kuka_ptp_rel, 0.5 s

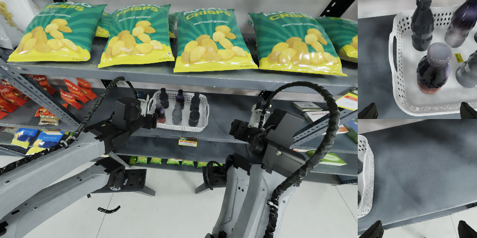R joints -34 14 29 -56 -13 -7, 158 -288 163, 74 -22 -63, -33 -94 -6, 81. L joints -29 48 21 -8 -11 -8, 263 119 129, 79 -22 -57, -27 -96 0, 85. Camera -85 -2 561, 59 -4 -81, -4 -100 2

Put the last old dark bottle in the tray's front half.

R: GRIP(81.4)
L: PTP_REL {A1 33.81, A2 -20.14, A3 5.31, A4 -26.25, A5 15.54, A6 10.81}
L: GRIP(93.2)
